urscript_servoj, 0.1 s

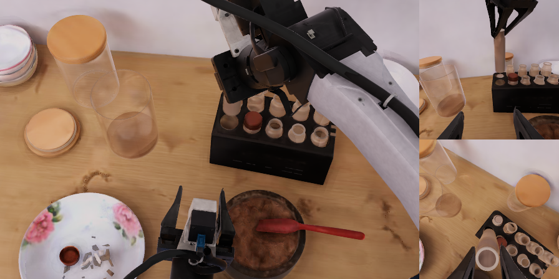R joints 22 109 109 -57 4 3, 451 -56 236, 54 16 -83, 31 -95 2, 27. L joints -52 95 15 80 -37 6, 299 18 158, 97 -24 1, -24 -96 -10, 54. Camera 41 42 799, 48 -7 -88, -14 -99 0
servoj([0.3864, 1.8976, 1.9100, -0.9992, 0.0675, 0.0544]) # right
rq_move(181) # right
servoj([-0.9051, 1.6520, 0.2590, 1.3963, -0.6502, 0.1108]) # left
rq_move(105) # left

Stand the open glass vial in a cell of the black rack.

servoj([0.3660, 1.8903, 1.8498, -0.9597, 0.0264, 0.0029]) # right
rq_move(227) # right
